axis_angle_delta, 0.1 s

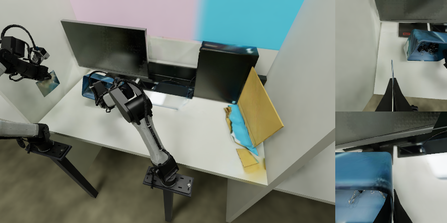R 366 83 90, 85 13 -51, 4 -98 -19, 2. L 244 363 250, 61 5 -79, 5 -100 -3, 2. Camera -280 -387 767, 65 18 -74, 26 -96 0

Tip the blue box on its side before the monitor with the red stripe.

right position: 0.9 2.3 1.8; rotation: 0.29 -0.90 -0.32 18.2; gripper: 0.0
left position: -0.3 -0.9 -1.2; rotation: -0.42 0.69 -0.59 4.5; gripper: 0.0
